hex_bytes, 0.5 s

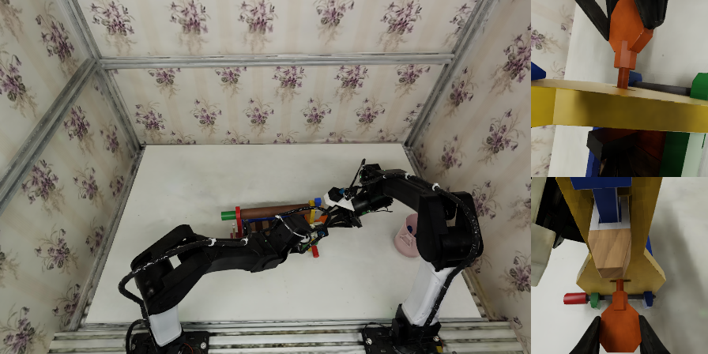R 192 773 474, -82 57 -10, -9 5 99, 34. L 86 788 461, 30 59 75, 24 71 -66, 0. Camera 875, 0 77 64, 100 0 0

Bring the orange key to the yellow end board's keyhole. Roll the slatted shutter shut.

8057F28057F57FC800C787FC7F97FF8117EA801FFF
